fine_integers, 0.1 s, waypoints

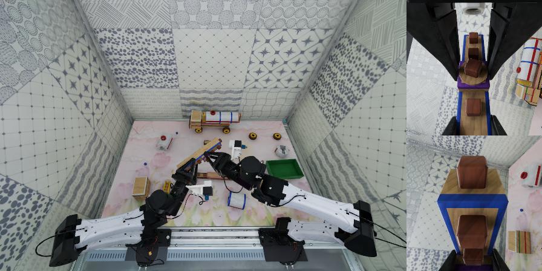R 228 35 344, 63 77 -10, 12 -23 -97, 31. L 206 91 328, 87 -44 21, 12 -23 -97, 31. Camera -112 59 894, 63 -1 -78, -1 -100 0
22782,3455,34420,-16779,3778,-6950,3097,20575,9138,32791,-9559,13071,-17882,3132

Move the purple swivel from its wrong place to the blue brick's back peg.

22764,3517,34599,-16754,3679,-6867,0,20577,8945,32494,-9457,13244,-17786,0
